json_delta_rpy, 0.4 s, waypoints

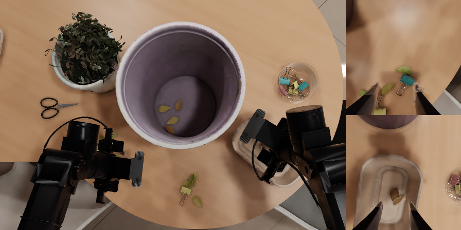R 499 -153 96, 19 23 -95, 86 -50 6, 37. L 428 207 69, -1 -28 -96, -100 8 -2, 47. Camera 452 13 857, 13 9 -99, 4 -100 -8

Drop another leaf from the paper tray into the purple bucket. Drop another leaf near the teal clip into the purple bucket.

{"right": {"position": {"x": -4.6, "y": -1.6, "z": -18.2}, "rotation": {"roll": -2.5, "pitch": 2.3, "yaw": 1.0}}, "left": {"position": {"x": -2.6, "y": -0.7, "z": -16.6}, "rotation": {"roll": 1.2, "pitch": 2.3, "yaw": -2.6}}}
